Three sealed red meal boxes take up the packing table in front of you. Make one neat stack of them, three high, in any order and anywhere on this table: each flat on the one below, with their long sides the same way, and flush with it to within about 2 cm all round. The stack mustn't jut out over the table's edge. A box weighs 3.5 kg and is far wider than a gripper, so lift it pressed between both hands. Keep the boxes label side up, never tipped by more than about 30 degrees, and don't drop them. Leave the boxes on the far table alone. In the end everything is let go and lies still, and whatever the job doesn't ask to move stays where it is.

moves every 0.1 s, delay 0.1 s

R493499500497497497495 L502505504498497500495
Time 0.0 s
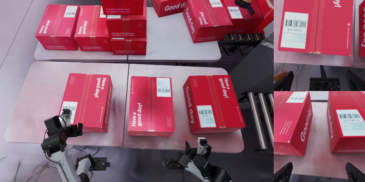C565 R586753288499554584600498503094 L408731303504588546600495500095

R487497501494494494495 L504509507496494499495
R480496501492492492491 L506513511495491500491
R476495501492490492493 L503515513495488500493
R474496502492489493491 L502515514497486502490
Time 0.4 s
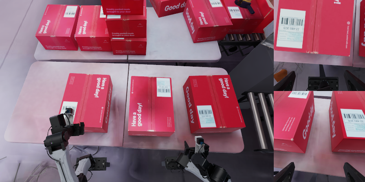C565 R583753288498559580599492508086 L411734304504591542600495502086

R472495503493487495494 L501513514498485503494
R471494504493486495491 L503511515500485504491
R471494506493486496494 L503510516501484504494
R472493507494486497491 L504510516502484504491
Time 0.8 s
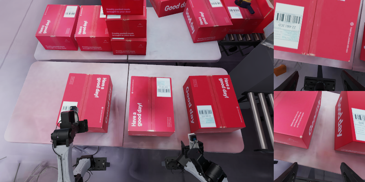C565 R576753290496567574597486518074 L415739308498592539600498510075

R472493509495486498494 L504509515503484504494
R474494510495487499491 L506508515505484505490
R475493512496487500494 L507507515506485505493
R471491514497482501491 L509506515508485505491
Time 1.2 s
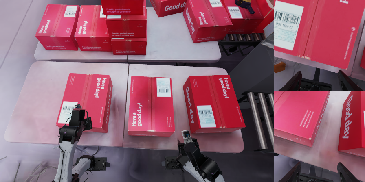C565 R570753292495573568596484524063 L419742311491591539598502519064

R462489515498474501494 L509505515509485505494
R466489517499477501491 L510505514510485505491
R471489518500481502494 L511504514512485504493
R474489519501482503491 L512503513513485504490
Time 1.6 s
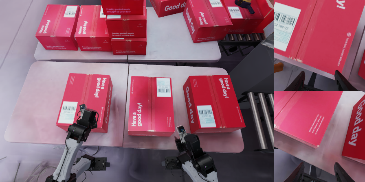C565 R562752297485578561590486540052 L426745314484588544596504527053

R476488520502483503494 L514501512514486503494
R477487522503483504491 L515500512516487503491
R478487523504483504494 L516500511517487502494
R480487524505484505491 L517499509518488501491
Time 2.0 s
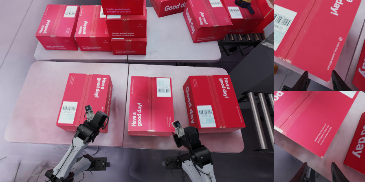C565 R557751303477579557585488552041 L433746315480583553594502534042

R481486524505483505494 L518497508518488500494
R483486525506483506491 L519496506519489499490
R485485527507483506494 L520495505520490498493
R487485527508483506491 L520495503521491497491
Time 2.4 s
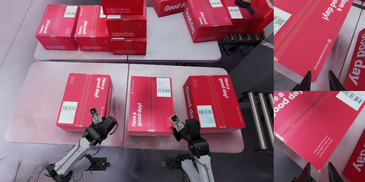C565 R554750311468578554579490561030 L442747315479574563592494538031

R487484527509483507494 L521494502522491496494
R490484527511484507491 L522493500523492494490
R492484527512484507494 L523492499523493493493
R495484527512484507491 L523491496523494491491
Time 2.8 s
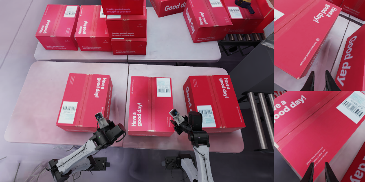C565 R554749320459575552572491569019 L452748313482563575591481538019

R496482527513484507494 L523490495523495490494
R498481527515485508493 L524490492523497489493
R500482527515485508500 L524490490523498488500
R503483526516486508491 L524489487523499486491
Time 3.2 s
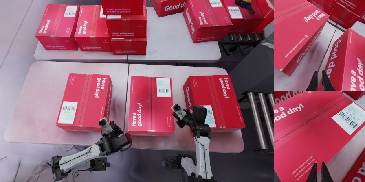C565 R556748329451568554566489575008 L461747309490550586587463532008

R505482526516486507494 L524488485523499485494
R505483521516487507500 L513499495519496495500
R504483518515488506500 L501511506514493505500
R503484514514490506500 L491521514509491514500
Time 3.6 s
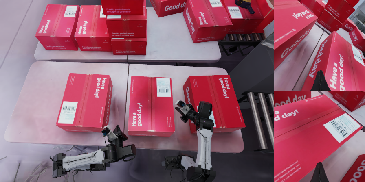C565 R561746338443560557560483578000 L470748304498536593583448522000

R504485513513490505500 L487523515507492517500
R505499512508492506500 L485524515506493520500
R507513511502493507500 L484527515505493522500
R506525508498494508500 L482528514504493525500
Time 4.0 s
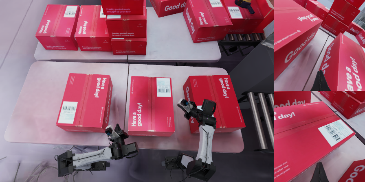C565 R564746342439553558557478579000 L468758308486531594587458526000

R506532505495495509500 L480528513503494525500
R502523500496495508500 L484516509504496519500
R501520499497496508500 L484512507503497518500
R500517498498496508500 L486510506503497517500
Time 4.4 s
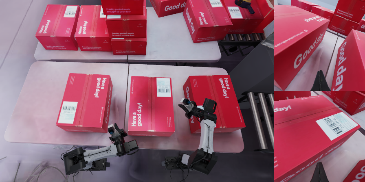C565 R568755345435553555556485581000 L464768311475527593592475531000

R501519497497497508500 L483513506502496519500
R499515497497497507500 L486510504502497516500
R498512496498497507500 L487506503502498514500
R497509496498497507500 L488503502502498513500
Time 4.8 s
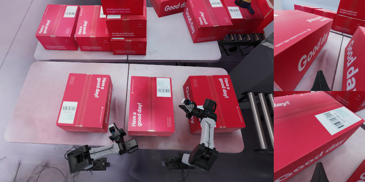C565 R570761346433552553556488582000 L461773313470524592593486534000

R498510495498498508500 L487504503502498513500
R498510495497498508500 L488504502502498513500
R497509495497498507500 L488504501501499512500
R497508495498498507500 L489503502501499512500
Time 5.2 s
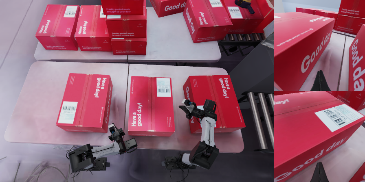C565 R571764346432551552556490583000 L459775313467521592593491535000

R497508495497498507500 L488503502501499512500
R497507494498498507500 L490501502501499511500
R496504495498498507500 L493499501502499510500
R495502494498498506500 L495497501502499509500
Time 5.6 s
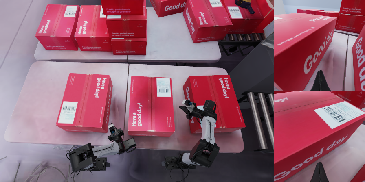C565 R572766346431551551555492583000 L457777314466520592593495536000

R494500494498498506500 L495497500502499508500
R494500494498499506500 L495495500502499507500
R494501494498499506500 L495493500502499507500
R494500494498499506500 L495493501502500507500
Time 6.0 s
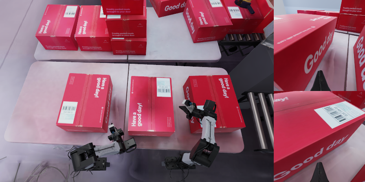C565 R572766346431551551555491583000 L457778314465520592593497536000

R494500494498499506500 L496493501502500506500
R495499494498499506500 L496493501502500506500
R494499494497499506500 L495493500502499506500
R494499494497499506500 L494493500502499506500
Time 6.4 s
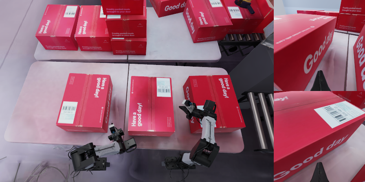C565 R572767346431551551555491583000 L457778314465520592593498536000

R494499494497499506500 L494492500502499506500
R494499494497499506500 L495492501502499506500
R494499494497499506500 L495492501502499506500
R495500494497499505500 L496492501502499506500
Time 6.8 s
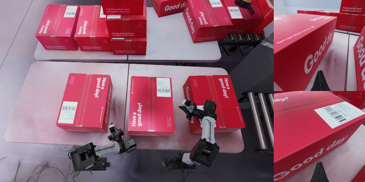C565 R572766346430550551555491583000 L457778314465520592593497536000

R496501495498499504500 L496492501502500506500
R498501496498499503500 L496492501502500506500
R499502497 L496493501502500506500
R499502498 L495493500502499506500
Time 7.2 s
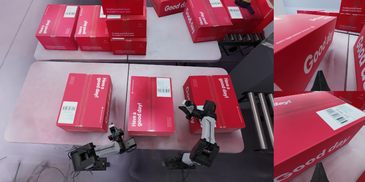C565 R571766345428548550555494584000 L457778314465520592593498536000

L494493500502499506500
L494493499502499506500
L495493500502499506500
L495493500502499506500
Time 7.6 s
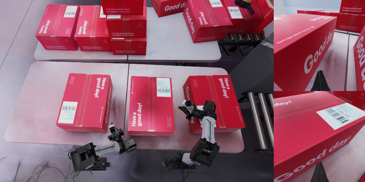C565 R571766345428548550555495584000 L457778314465520592593497536000

L496493501502500506500
L497493501502500506500
L497493501502500506500
L495493500502499506500
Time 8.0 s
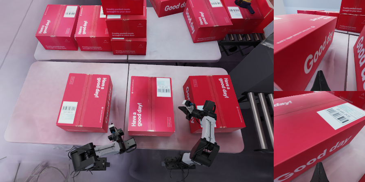C565 R571766345428548550554495584000 L457778314465520592593497536000

L495493500502499506500
L485490501502497508500
L476487503502495510500
L469486502503494511500
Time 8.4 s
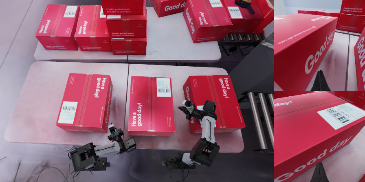C565 R571766345427548550554495584000 L456778314464519591593497537000

L467485499503494512500
L475487498503495510500
L481490498502496510500
L483492498500497510500
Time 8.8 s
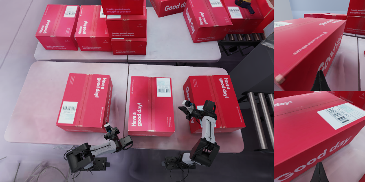C565 R571766345427548550554495584000 L448776315457516589590501543000

L483493498500497510500
L483494497499497509500
L483493497499497509500
L482493496498497510500
